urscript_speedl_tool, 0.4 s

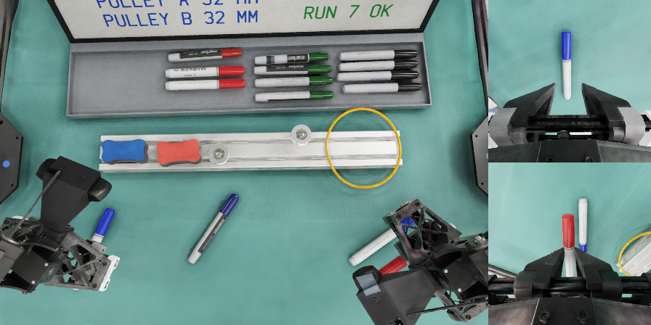R 240 600 -18, 2 100 1, -53 0 85, 13. L -250 618 -13, -1 100 1, 93 1 -37, 39. Camera 681, -1 98 20, 100 1 0

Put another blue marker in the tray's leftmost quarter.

speedl(in_tool([0.001, -0.002, -0.001, 0.02, 0.00, 2.07]), a=5) # right
rq_move(255) # right
speedl(in_tool([-0.003, -0.003, 0.086, 0.03, -0.01, 0.02]), a=5) # left
rq_move(137) # left
